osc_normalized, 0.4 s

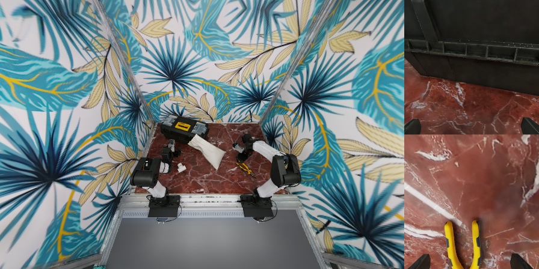R 288 -258 68, 6 6 -100, 64 -77 -1, 77. L 385 288 89, 93 -3 -37, -7 -99 -9, 92. Camera -120 59 891, 62 0 -78, 0 -100 0

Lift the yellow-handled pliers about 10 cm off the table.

[0.004, 0.004, -0.005, -0.021, 0.008, 0.031, -0.64, 0.000, 0.000, 0.000, 0.000, 0.000, 0.000, -1.00]
